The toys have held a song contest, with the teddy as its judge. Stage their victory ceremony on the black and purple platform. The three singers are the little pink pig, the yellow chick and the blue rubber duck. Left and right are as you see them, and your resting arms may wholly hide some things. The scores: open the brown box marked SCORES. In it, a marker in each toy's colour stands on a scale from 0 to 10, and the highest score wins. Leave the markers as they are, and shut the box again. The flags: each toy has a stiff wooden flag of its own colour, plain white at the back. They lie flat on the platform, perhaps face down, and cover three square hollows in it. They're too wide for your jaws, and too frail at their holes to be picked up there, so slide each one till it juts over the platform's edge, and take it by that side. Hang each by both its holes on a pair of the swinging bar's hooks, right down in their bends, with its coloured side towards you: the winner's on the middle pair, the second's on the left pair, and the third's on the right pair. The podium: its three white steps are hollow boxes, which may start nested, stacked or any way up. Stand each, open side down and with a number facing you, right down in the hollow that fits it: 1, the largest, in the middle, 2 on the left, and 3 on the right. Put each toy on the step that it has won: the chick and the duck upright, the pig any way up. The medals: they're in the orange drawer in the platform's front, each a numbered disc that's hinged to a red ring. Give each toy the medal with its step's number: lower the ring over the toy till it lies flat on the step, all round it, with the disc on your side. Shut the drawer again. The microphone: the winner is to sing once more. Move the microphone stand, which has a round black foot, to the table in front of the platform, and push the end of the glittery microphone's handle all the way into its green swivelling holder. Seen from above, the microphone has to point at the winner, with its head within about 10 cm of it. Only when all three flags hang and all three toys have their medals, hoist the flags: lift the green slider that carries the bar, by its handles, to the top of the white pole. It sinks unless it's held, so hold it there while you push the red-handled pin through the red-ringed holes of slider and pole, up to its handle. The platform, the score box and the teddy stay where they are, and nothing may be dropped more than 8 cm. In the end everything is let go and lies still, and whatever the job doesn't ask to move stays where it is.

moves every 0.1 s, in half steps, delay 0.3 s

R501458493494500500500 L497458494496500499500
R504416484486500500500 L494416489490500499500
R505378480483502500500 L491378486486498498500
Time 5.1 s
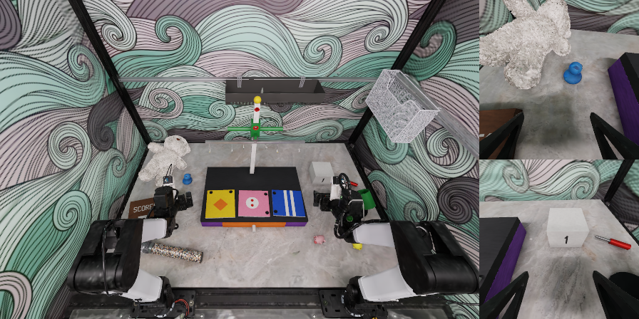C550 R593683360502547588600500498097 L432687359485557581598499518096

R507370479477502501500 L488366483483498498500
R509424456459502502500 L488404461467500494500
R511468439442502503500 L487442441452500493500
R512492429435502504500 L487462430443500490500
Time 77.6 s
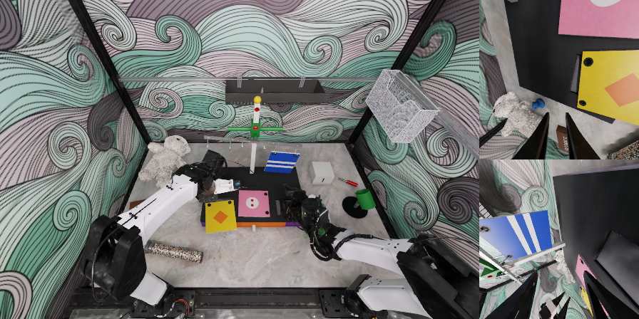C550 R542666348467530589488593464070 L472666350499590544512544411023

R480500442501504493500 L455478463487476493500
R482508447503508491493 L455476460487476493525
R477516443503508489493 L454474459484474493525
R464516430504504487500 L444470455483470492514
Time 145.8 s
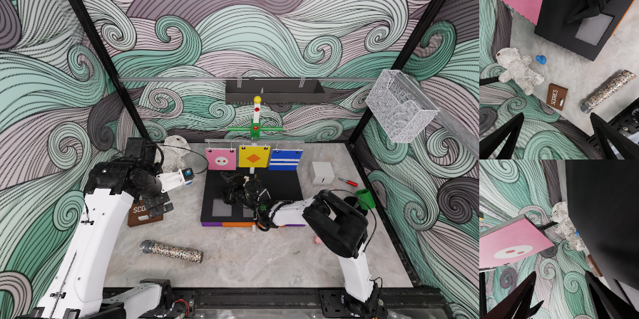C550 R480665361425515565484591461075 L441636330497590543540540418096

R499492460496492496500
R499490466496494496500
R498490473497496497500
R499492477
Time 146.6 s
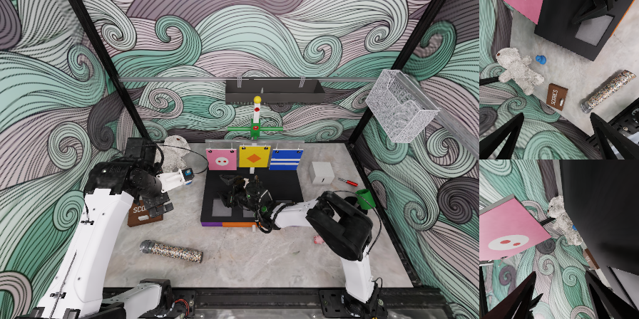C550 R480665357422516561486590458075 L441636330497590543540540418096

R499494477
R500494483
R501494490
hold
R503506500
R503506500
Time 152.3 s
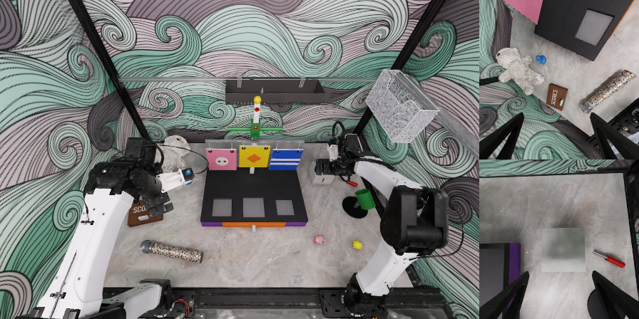C550 R596673381501586552600501498096 L441636330497590543540540418096

R512510508
R512510508
R512510508
R510508507
R504504504
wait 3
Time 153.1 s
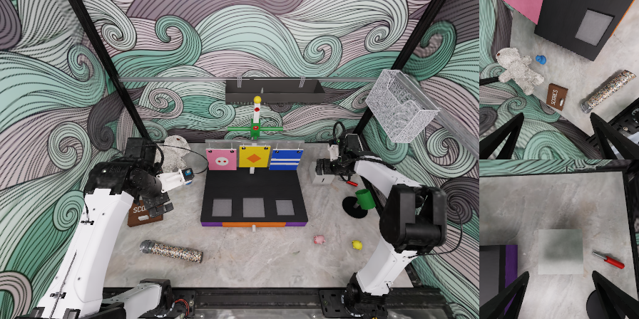C550 R598674382501586551600500497096 L441636330497590543540540418096

hold
R500516500
R499530501
R499542504
R500552503
R500554503
R499548504
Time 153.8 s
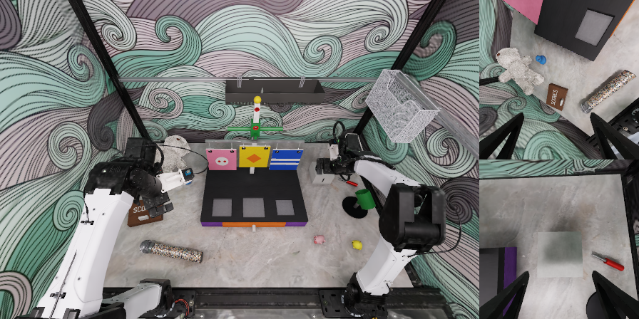C550 R598674383501585552600500497096 L441636330497590543540540418096

R499540504
R500528500
R499526499
R499526499
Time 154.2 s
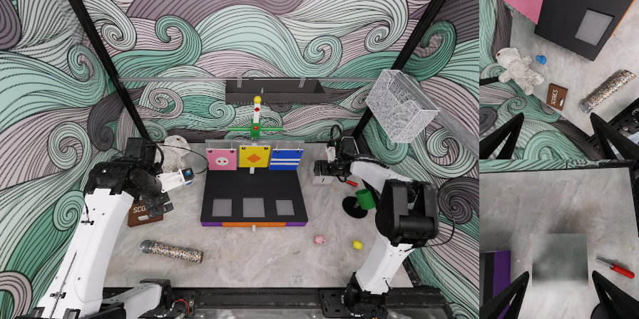C550 R598680385501586552600500497096 L441636330497590543540540418096

R499530499
R499532499
R499528499
R500520497
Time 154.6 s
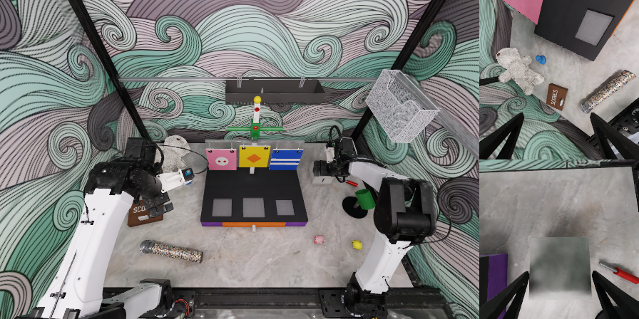C550 R598682387501585552600500497096 L441636330497590543540540418096

R498514496
R500510494
R500510494
R498510493
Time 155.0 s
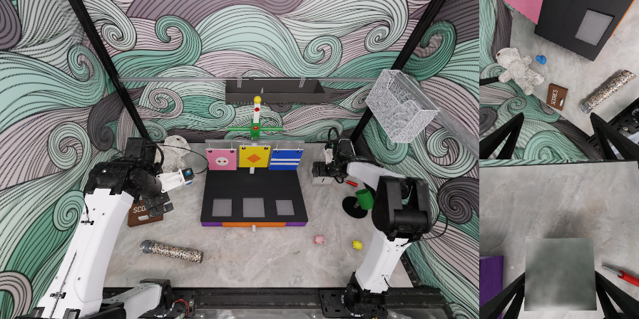C550 R598685387501586552600500497096 L441636330497590543540540418096

R498510493
R498510493
R498512493
R498512493
R498512493
R498512493
R500512492
R500512492
R500510492
R500512492
R500510492
R500512492
R500510492
R500510492
R500512492
R500512492
R500510492
R500510492
R498512490
R500510492
R500512492
R500510492
R500512492
R498512490
R500510492
R500512492
R498512490
R498510490496500499494
R500512492496500499494
R498512490494498500488
R497512492496498502488
R497510492496498502488
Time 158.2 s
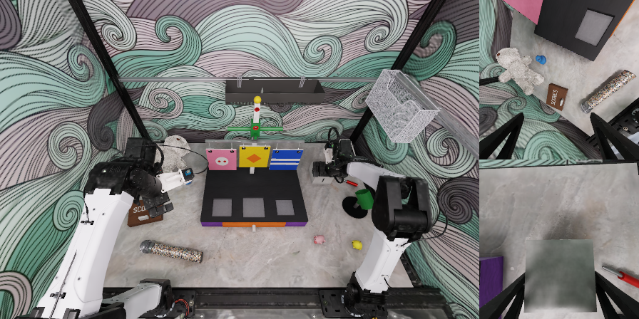C550 R598685388501585552600500497092 L441636330497590543540540418096

R500510492497500500489
R498510490497500500494
R500510492497500500494
R500510492497500500494
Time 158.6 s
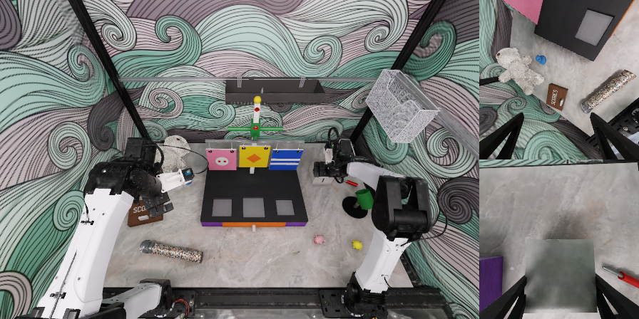C550 R598685388501585552600500497086 L441636330497590543540540418096

R498510490497500500504
R498510490
R500510492
R500510492
R498510490
R498510490
R498510490
R498510490
R498510490
R498510490
R498510490
R500510492
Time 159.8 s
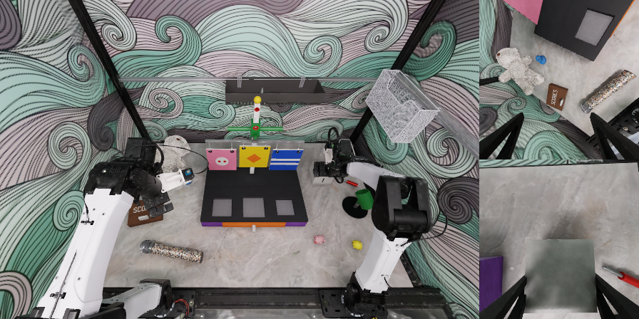C550 R598685388501585552600500497086 L441636330497590543540540418096

R498510493
R498510493494500500500
R498510493494500500500
R498498493494500500500
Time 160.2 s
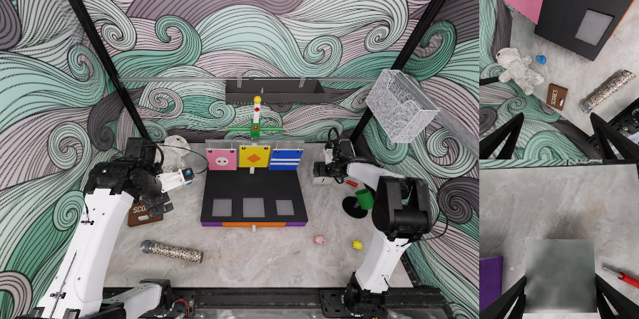C550 R598685388502585553600500497086 L441636330497590543540540418096

R498488493
R498478490494500500500
R498468490494500500500
R498456493
R498448493
R498438496
R499428501
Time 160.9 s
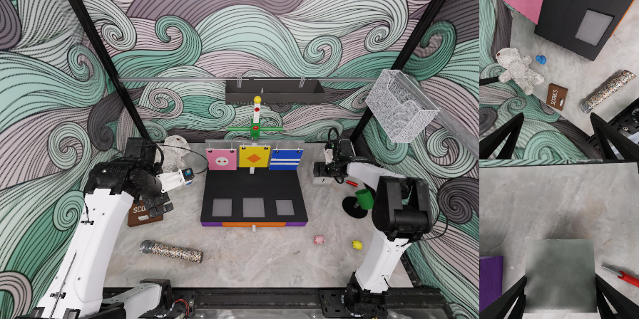C550 R598685387501586552600500497086 L441636330497590543540540418096

R499420507
R499412510508500500500
R493402507511500500500
R487396499511500500500
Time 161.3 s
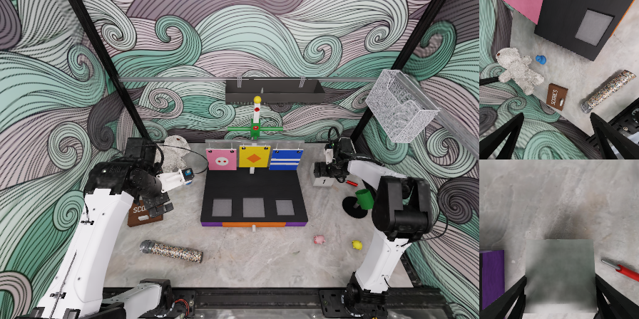C550 R598684385501588547600500497086 L441636330497590543540540418096

R464380466511500500500
R439370434511500500500
R420370402508498500500
R416386382
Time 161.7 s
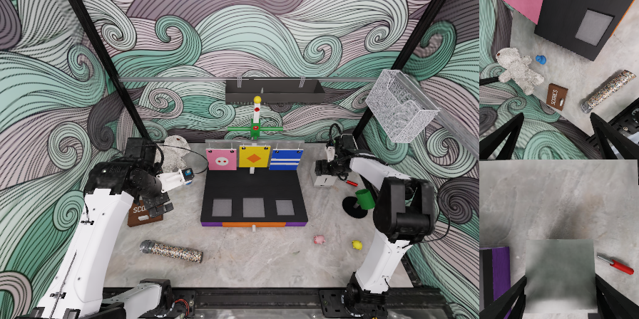C550 R598680384501589545600500497086 L441636330497590543540540418096

R430410373
R446428368500506500500
R447442375497508500500
R446448388497508500500
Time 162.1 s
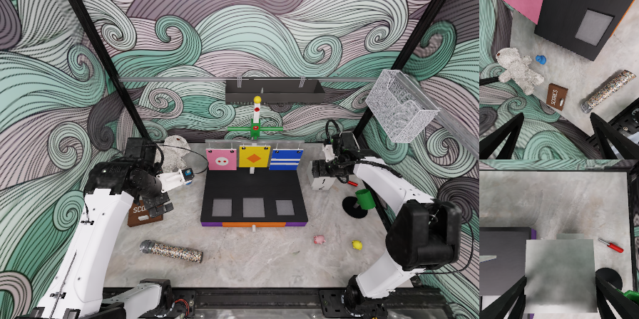C550 R585663369500587549600499501086 L441636330497590543540540418096

R441460408497508500500
R439470419497508500500
R426480438496510499500
R418484452499510499500
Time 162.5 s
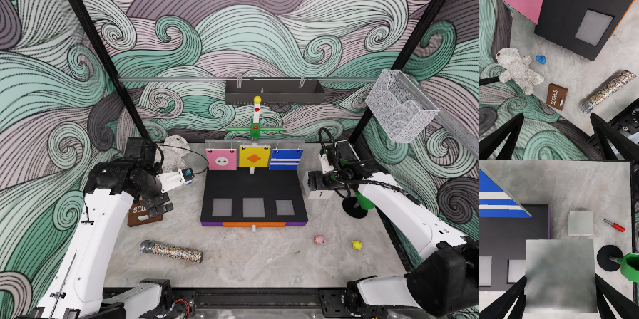C550 R575656351500588547600499503086 L441636330497590543540540418096

R404488470500512500500
R392490488501514499500
R377492502506514500500
R367496503507514501500
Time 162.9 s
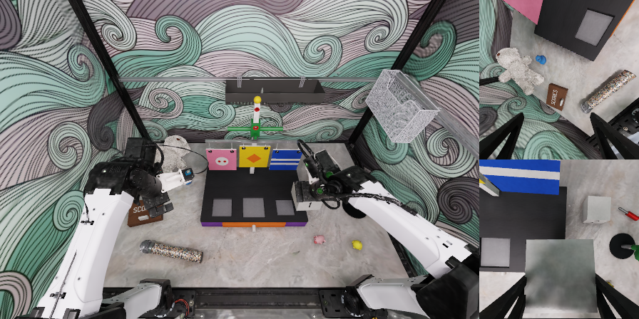C550 R561656340500590543600497506086 L441636330497590543540540418096

R367500492510514501500
R367502486510514501500
R389504486513514501500
R411504489513514501500
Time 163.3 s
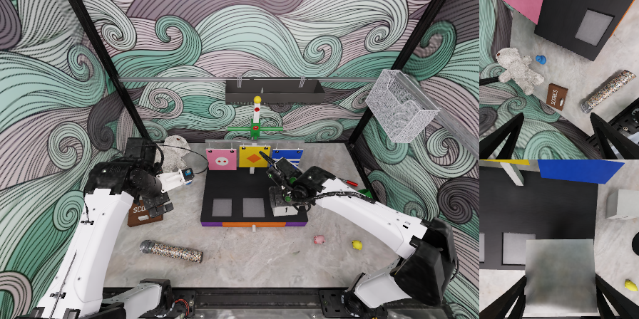C550 R539660338502591541600495507086 L441636330497590543540540418096

R448502506511514503500
R467498521511512503500
R477498530510510504500
R477498533510508504500
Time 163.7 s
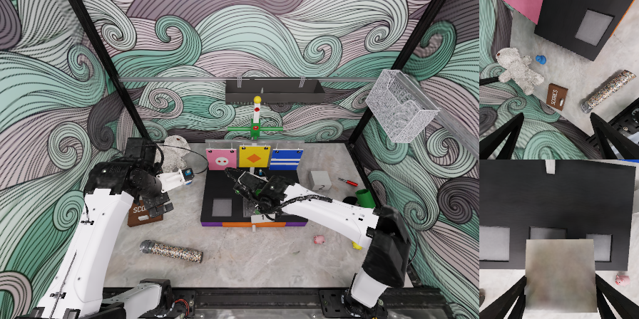C550 R520667334504591541600493506086 L441636330497590543540540418096

R481494529510506504500
R488494522509506503500
R493492516507504501500
R493492513504504501500
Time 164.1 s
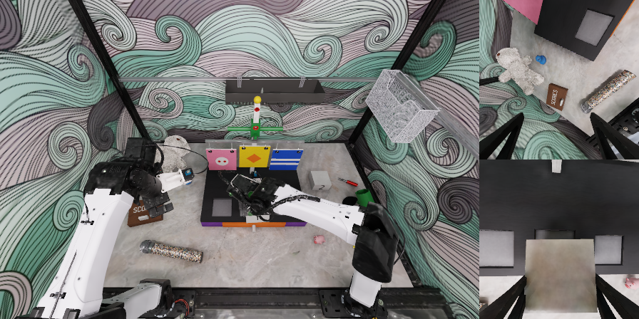C550 R517669335504590543600494504086 L441636330497590543540540418096

R495492511504504501500
R495492511504504501500
R495492511504504501500
R495492511504504501500
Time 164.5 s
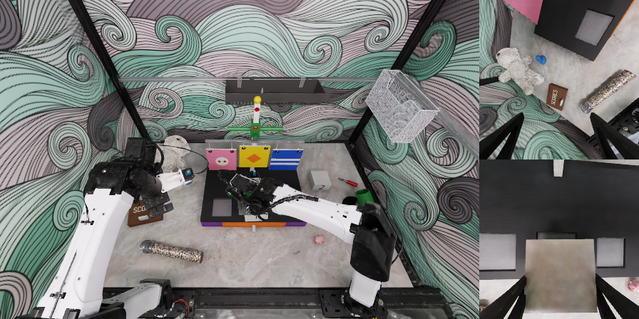C550 R516670336504590544600494503086 L441636330497590543540540418096

R495492511504504501500
R496492510504504501500
R496492510
R499492507
R499492507
R497492506
R497490506
R497490506
R499490504
R499490504
R499490504
R499490504
R499492504
R499490504
R499490504
R500490503
R500492503
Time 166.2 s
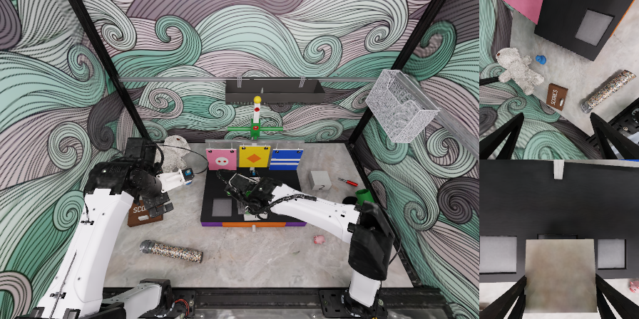C550 R515670337504589545600494502086 L441636330497590543540540418096

R500492503
R500498508
R502504513
R502508518
R503512520
R503512517
R504512510
R502512507
R497510511
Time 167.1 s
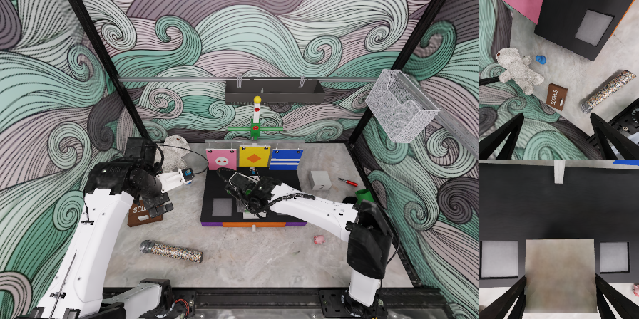C550 R515670339503589546600496501086 L441636330497590543540540418096

R493510516
R492510517
R488510519
R485512522
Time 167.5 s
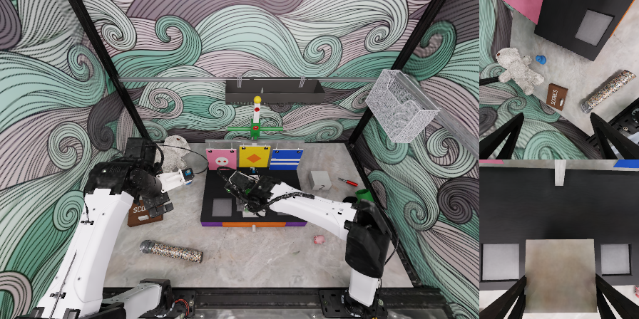C550 R514670340503588546600496500086 L441636330497590543540540418096

R486514520504500504500
R488518519509500508500
R489522517512500511500
R490522516514500514500
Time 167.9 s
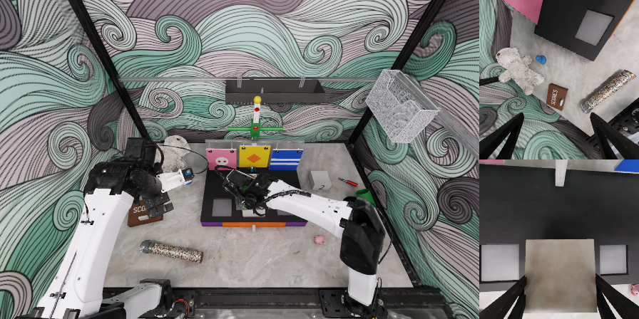C550 R514670341506589545600493501086 L441636330497590543540540418096

R492522514513500512500
R495520511510500510500
R497518509507500507500
R502518504506500506500
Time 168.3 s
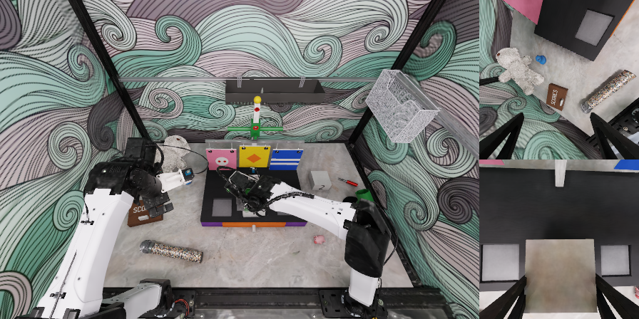C550 R514670341503588547600497501086 L441636330497590543540540418096

R502516504506500503500
R500516506
R500516506
R500514506
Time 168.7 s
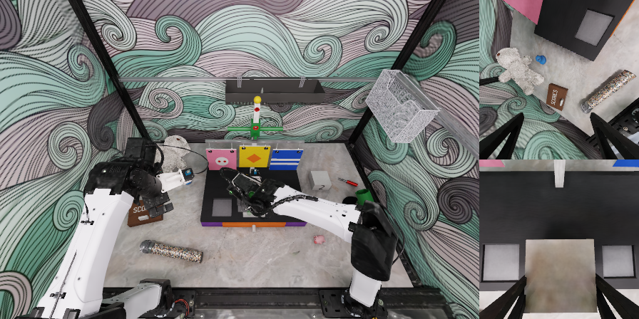C550 R515671340500587549600500501086 L441636330497590543540540418096

R500516506
R500514506
R500516506
R500514506
R500516506
R500514506
R500514506
R500516506
R500514506
R500514506
R502510504501500501500
R502506504499498504500
R503502503497498506500
R504498501496498507500
R506498503496500507500
R507498504496500507500
R509498508497500506500
R512500511497500506500
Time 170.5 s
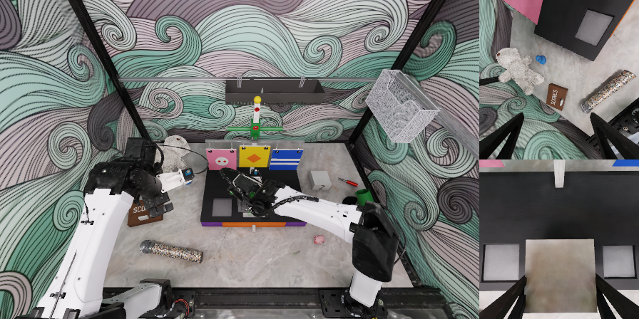C550 R515671340500587550600500501086 L441636330497590543540540418096

R513502512
R514504514
R514508514500500503500
R514512514503500500500
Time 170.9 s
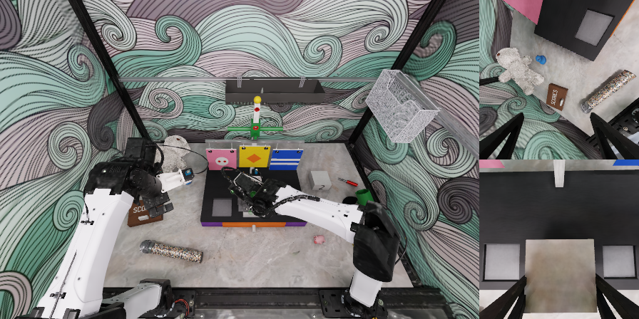C550 R515671340499587549600501501086 L441636330497590543540540418096

R514514514
R513518515506500497500
R510518512
R507520510504500496500
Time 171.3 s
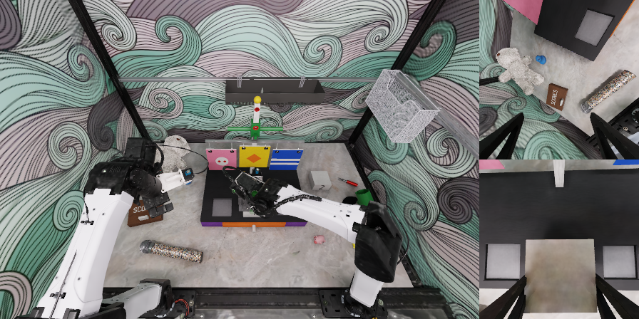C550 R515671340497587549600503501086 L441636330497590543540540418096

R504520504504500496500
R500520500
R501518501
R500518503
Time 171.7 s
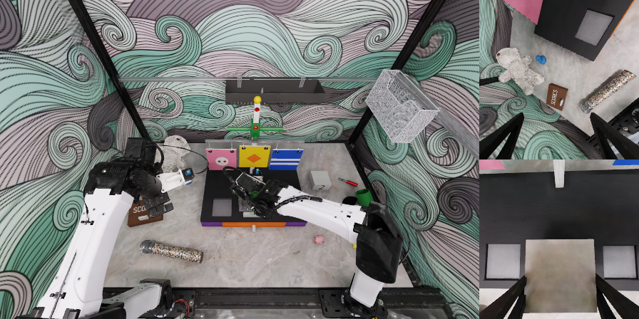C550 R515671340497587549600503501086 L441636330497590543540540418096

R500518503
R500518503
R500518503
R500516503
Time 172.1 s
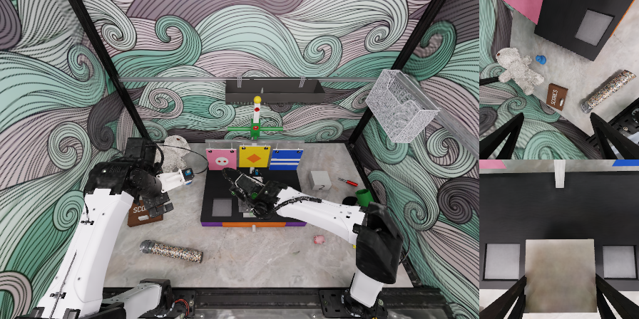C550 R515671340498586550600502502086 L441636330497590543540540418096

R502516504
R502516504
R502516504
R502516504
R502516504
R502516504
R502516504
R502512504
R503506503499502501500
R503502503497502503500
R503498503
R504498504496502504500
R507498507496502504500
R509498508
R512500511
R514502514
R516502515
R516506515497502500500
R514510514
R514512514500502497500
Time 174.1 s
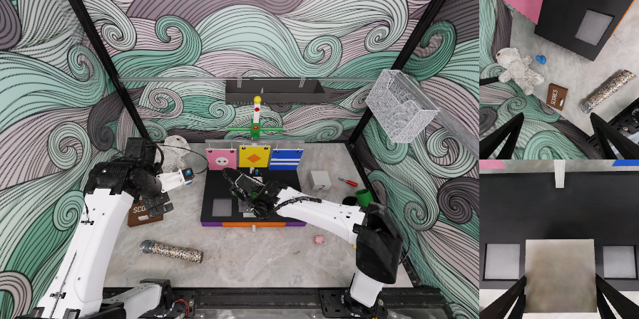C550 R515671340497586550600502501086 L441636330497590543540540418096

R514516514501502496500
R512516511
R509518508
R506518506
R501518501
R501518501
R501518501
R503516503
R503516503
